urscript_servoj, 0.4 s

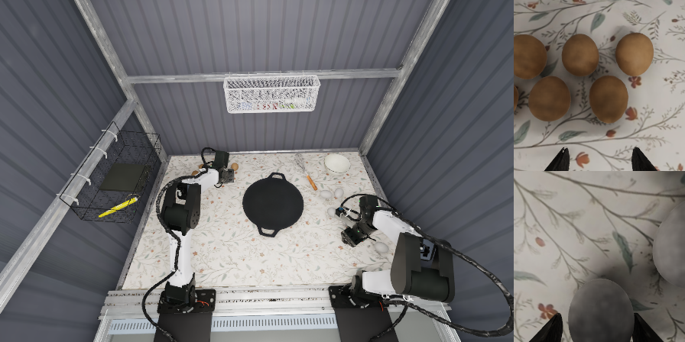R joints -13 79 37 -44 -6 -44, 212 -334 28, 11 9 -99, 52 -86 -2, 54. L joints -13 125 90 -20 -7 -10, 533 202 58, 58 -1 -82, -2 -100 0, 50. Camera -132 45 890, 64 0 -77, -2 -100 -2
servoj([-0.2195, 1.3777, 0.6514, -0.7605, -0.1076, -0.7623]) # right
rq_move(107) # right
servoj([-0.2254, 2.1802, 1.5680, -0.3555, -0.1227, -0.1712]) # left
rq_move(118) # left

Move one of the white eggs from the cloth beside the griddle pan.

servoj([-0.2057, 1.3975, 0.6614, -0.7325, -0.1047, -0.7706]) # right
servoj([-0.2343, 1.9560, 1.3020, -0.2950, -0.0892, -0.1181]) # left
rq_move(106) # left
